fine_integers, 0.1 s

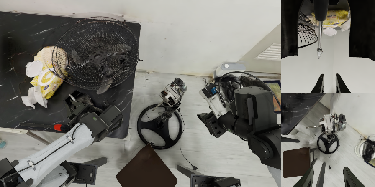R 263 -184 264, 39 32 -86, 64 -77 1, 50. L 266 309 178, 56 79 -25, -82 58 -2, 22. Camera 134 23 820, 30 3 -95, 9 -100 0
26260,-18386,26389,-27038,-9860,-7342,5048,26600,30903,17812,-8692,16545,6558,2161

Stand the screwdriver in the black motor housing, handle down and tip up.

26247,-18405,26396,-27043,-9869,-7350,5046,26241,32986,22528,-10656,15149,4930,2180
